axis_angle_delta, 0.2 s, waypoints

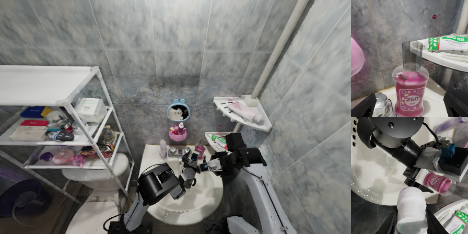R 222 -167 226, 28 32 -91, 93 16 34, 41. L 343 -119 119, 91 -42 -2, -42 -91 1, 91. Camera -79 28 867, 71 -2 -71, -1 -100 2

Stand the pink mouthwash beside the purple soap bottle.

right position: -0.7 0.1 0.0; rotation: -0.19 0.82 0.55 2.4; gripper: 0.0
left position: 0.1 0.1 -1.2; rotation: 0.84 -0.23 0.48 2.7; gripper: 9.2
